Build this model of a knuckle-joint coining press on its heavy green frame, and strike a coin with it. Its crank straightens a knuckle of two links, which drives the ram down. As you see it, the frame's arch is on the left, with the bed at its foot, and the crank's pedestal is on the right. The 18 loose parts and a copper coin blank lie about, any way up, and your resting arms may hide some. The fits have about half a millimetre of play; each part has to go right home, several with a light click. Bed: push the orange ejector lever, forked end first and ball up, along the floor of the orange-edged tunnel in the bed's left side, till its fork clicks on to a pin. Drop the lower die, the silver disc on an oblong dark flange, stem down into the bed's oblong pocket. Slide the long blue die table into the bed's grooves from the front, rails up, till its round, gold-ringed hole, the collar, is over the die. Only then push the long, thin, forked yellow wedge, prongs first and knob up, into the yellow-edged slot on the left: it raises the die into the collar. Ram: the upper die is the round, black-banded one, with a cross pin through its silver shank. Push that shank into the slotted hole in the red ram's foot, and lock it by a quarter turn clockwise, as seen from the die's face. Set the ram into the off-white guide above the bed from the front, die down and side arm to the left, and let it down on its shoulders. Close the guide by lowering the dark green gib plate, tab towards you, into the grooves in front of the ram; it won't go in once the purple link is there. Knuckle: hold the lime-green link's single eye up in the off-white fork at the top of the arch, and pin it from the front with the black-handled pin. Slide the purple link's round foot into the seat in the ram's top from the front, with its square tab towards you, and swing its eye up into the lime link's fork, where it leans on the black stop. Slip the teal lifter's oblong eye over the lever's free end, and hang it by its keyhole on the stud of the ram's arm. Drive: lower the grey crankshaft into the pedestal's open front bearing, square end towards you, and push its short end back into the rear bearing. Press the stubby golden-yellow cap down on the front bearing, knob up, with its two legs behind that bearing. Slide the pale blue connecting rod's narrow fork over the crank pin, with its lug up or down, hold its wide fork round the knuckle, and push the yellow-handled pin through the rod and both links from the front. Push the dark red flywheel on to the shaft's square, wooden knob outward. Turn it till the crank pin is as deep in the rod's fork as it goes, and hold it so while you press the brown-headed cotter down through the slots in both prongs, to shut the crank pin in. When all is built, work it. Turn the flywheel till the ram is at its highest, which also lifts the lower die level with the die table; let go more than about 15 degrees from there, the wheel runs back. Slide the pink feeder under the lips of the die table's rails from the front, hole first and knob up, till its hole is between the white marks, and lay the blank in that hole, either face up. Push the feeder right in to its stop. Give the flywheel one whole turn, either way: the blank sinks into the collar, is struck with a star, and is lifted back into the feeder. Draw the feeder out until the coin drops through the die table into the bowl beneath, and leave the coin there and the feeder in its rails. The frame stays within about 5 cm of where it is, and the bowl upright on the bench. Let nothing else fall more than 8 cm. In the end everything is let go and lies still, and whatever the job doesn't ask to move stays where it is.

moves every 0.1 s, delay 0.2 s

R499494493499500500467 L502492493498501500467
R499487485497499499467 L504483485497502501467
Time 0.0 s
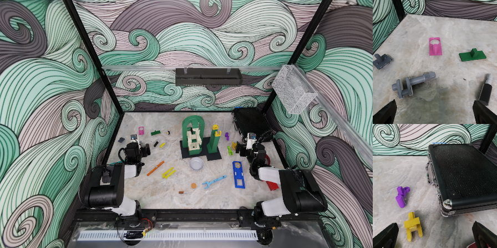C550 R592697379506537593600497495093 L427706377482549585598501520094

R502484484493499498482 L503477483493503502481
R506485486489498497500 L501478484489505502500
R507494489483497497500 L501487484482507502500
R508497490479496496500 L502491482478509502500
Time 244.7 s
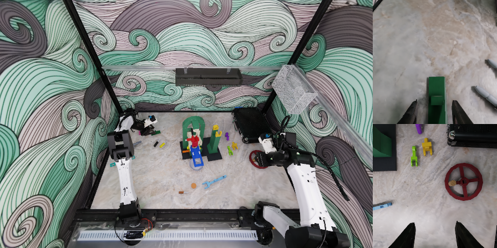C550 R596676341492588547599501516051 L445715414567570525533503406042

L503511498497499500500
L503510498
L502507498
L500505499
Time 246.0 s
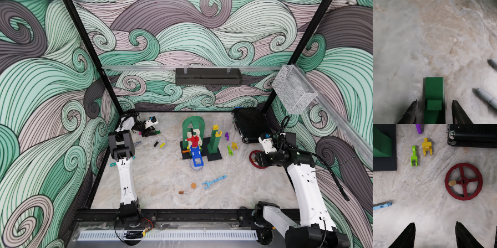C550 R596676341492588546599501516051 L446718413566571524534500406021

L500499500500500499486
L500499500500500499486
L500499500500500500486
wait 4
L500497500
L500495500
L500491500
L500486501
L499470499504499502490
L498455498507498505490
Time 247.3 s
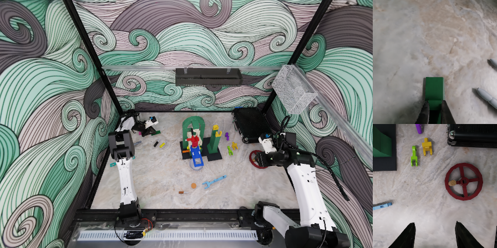C550 R596676341492588546599501516051 L446718413566571524534500406015

L498445493513497509490
L498436491519496512490
L500440489524496514490
L502449490526496515490
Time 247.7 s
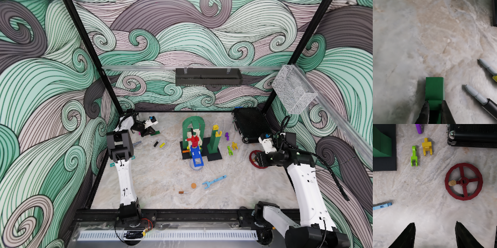C550 R596676341492588546599501516051 L445710408562574526536503407015

L504460488526495515490
L504466486526494515490
L506467484527494514490
L508465483529494513490
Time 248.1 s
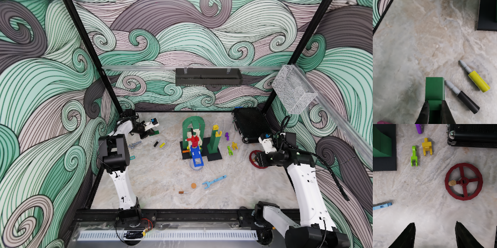C550 R596676341492588546599501516051 L448702397552576540537523410015

L504467496525495510490
L507468496524496509490
L509470494525496508490
L512474484522496508490
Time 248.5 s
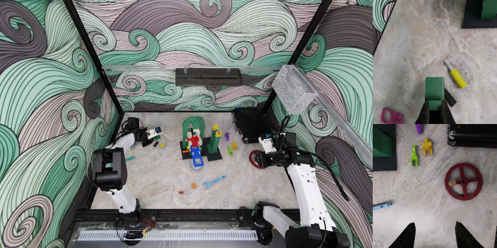C550 R596676341492588546599501516051 L452698389543573554536541416015

L518470483523498507490
L521466488525499507490
L524468486525499507490
L515471494520498505490
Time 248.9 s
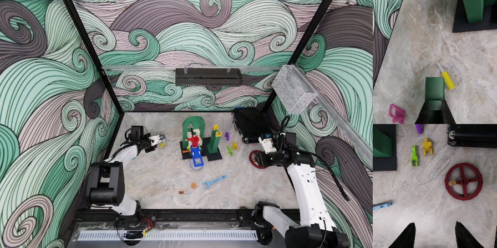C550 R596676341492588546599501516051 L458697378538568562531554422016

L516468497521498504490
L520466497522499504490
L527467490523500505490
L533461489526501504490
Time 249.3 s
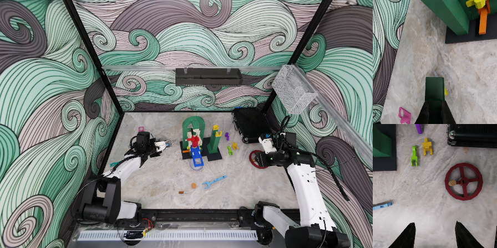C550 R596676341492588546599501516050 L466694372536563569525565428016

L530457494530499504490
L518459500527497502490
L513456503529494500490
L510451503532492498490
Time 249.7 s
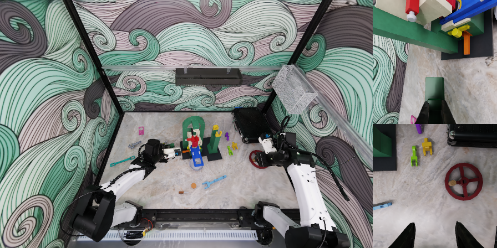C550 R596676341492588546599501516050 L479690364539553575514577438016

L508447499535491497490
L507443497537490495490
L500439496537488492490
L496437495537487490490
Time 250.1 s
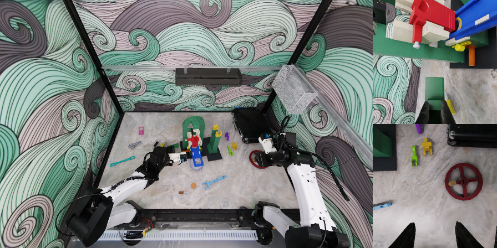C550 R596676341492588546599501516050 L484686361536537585513589456016

L493439494534487488490
L492441494531488488490
L493448495526490488490
L493455495521492490490
